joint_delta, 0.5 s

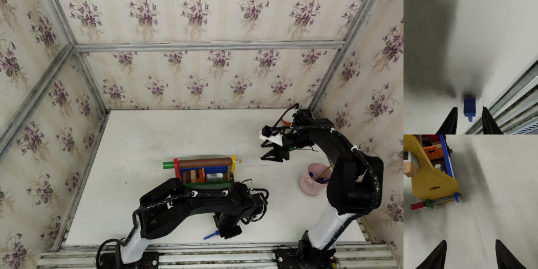R joints -4 103 80 -59 -45 -77, 360 -204 152, 15 70 -70, 98 -21 0, 58. L joints -73 119 86 -69 0 -2, 98 -18 29, -6 19 -98, -94 -33 -1, 30. Camera -149 59 875, 64 -2 -77, -2 -100 0

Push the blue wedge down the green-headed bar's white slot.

R500500500500500500501 L500504475542500500499
